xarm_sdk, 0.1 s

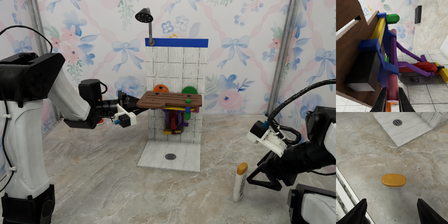R 120 -231 121, 47 53 -70, 75 -66 0, 73. L 369 80 212, 19 -98 1, 7 0 -100, 16. Camera -317 18 484, 92 -2 -40, -2 -100 1
right.set_servo_cartesian([120.1, -230.6, 121.4, 179.7, -45.3, 48.7])
right.set_gripper_position(676)
left.set_servo_cartesian([368.5, 80.2, 212.0, -89.4, 4.0, -169.1])
left.set_gripper_position(148)

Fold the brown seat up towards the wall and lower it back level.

right.set_servo_cartesian([120.3, -230.7, 121.5, 179.6, -45.3, 48.7])
right.set_gripper_position(684)
left.set_servo_cartesian([373.4, 79.2, 244.5, -88.1, 6.7, -169.7])
left.set_gripper_position(129)
